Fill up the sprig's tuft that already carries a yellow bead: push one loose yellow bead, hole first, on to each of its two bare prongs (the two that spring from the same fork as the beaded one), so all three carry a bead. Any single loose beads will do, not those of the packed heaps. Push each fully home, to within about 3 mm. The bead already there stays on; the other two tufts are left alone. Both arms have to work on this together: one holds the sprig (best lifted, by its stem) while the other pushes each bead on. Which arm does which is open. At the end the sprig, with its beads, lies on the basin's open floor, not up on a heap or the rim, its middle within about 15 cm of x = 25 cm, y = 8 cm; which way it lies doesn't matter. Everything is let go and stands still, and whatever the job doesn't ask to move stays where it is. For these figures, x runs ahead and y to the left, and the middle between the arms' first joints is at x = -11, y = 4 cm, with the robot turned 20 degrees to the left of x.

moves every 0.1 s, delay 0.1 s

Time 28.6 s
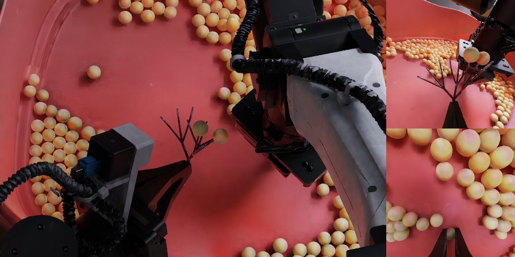C572 R519696307500600500570500428010 L495679300569526568573470438000

R500475498501497502500
R499460496502494506500
R497446494504492509500
R493430492507490515500
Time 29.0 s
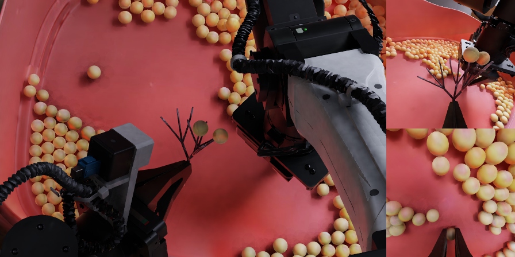C572 R519695306500600498572498430010 L495679300569526568573470438000

R491422489509488519500
R488421484508486521500
R482422481507483521500
R471428481507480517500
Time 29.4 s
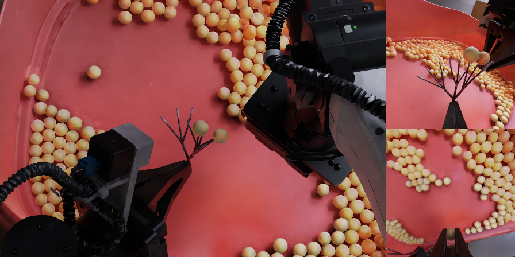C572 R517675303486599506579515440010 L495679300569526568573470438000

R463433482508478513500
R464451485507481508500
R467466488506484505500
R476477491505488503500
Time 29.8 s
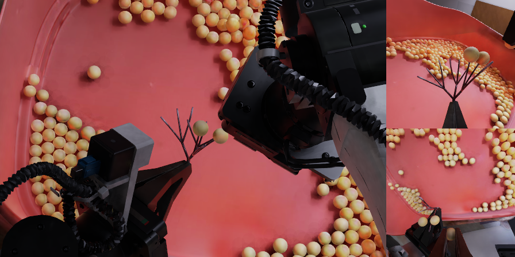C572 R509660300476597508587525457010 L495679300569526568573470438000

R483480495505492503500
R487479499505494503500
R489482501505496503500
R490485502506496503500
